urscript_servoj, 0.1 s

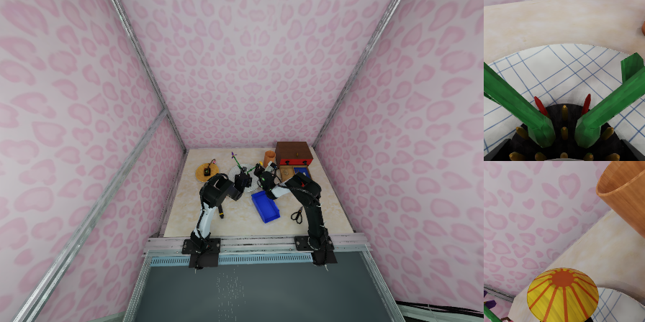R joints 38 124 55 65 27 54, 470 -38 114, 98 18 -8, 5 -62 -79, 15. L joints -36 123 51 43 -18 -10, 441 56 21, 86 -22 -46, -25 -97 -1, 76. Camera -134 87 887, 64 -1 -77, -2 -100 -1
servoj([0.6611, 2.1621, 0.9577, 1.1280, 0.4762, 0.9400]) # right
rq_move(213) # right
servoj([-0.6216, 2.1400, 0.8981, 0.7484, -0.3188, -0.1695]) # left
rq_move(49) # left

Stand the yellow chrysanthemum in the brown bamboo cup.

servoj([0.6606, 2.1626, 0.9577, 1.1301, 0.4760, 0.9400]) # right
rq_move(214) # right
servoj([-0.6237, 2.1552, 0.8869, 0.7111, -0.3198, -0.1720]) # left
rq_move(80) # left
